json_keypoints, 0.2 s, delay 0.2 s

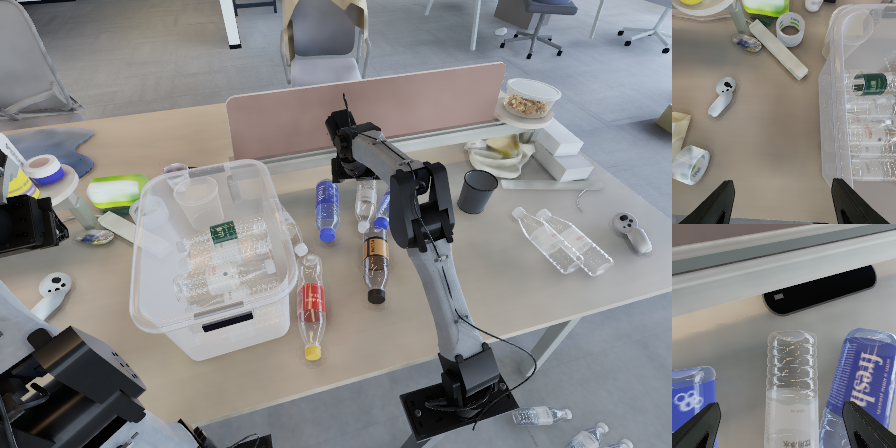R 587 -214 102, 47 -33 -82, -34 -92 18, 88. L 305 387 339, 54 3 -84, 6 -100 1, 70. Camera -115 45 719, 65 -18 -74, -26 -97 0
{"right": {"points": [530.0, -174.2, 200.0, 605.1, -164.3, 92.3, 568.2, -264.2, 111.8]}, "left": {"points": [239.8, 383.5, 439.9, 307.8, 342.3, 339.4, 302.0, 431.9, 338.9]}}

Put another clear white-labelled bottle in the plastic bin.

{"right": {"points": [531.7, -180.4, 184.3, 605.5, -174.9, 76.8, 568.6, -268.5, 95.4]}, "left": {"points": [239.7, 383.4, 440.0, 307.7, 342.2, 339.6, 302.1, 432.0, 339.2]}}
